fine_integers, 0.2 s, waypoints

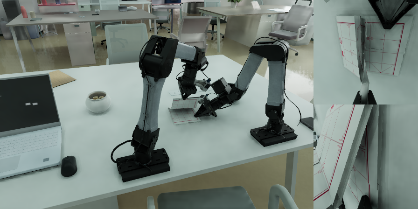R 228 -35 14, 14 82 -55, -11 -54 -83, 0. L 251 34 124, 27 0 -96, -96 12 -27, 9. Camera -555 434 631, 81 -26 -53, -30 -95 1
22798,-3540,1396,-21514,1964,-868,0,25089,3432,12351,-19444,21893,-2679,851

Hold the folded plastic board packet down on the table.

22906,-3719,1192,-21683,2142,-920,0,24776,3444,12714,-19234,21367,-3611,0
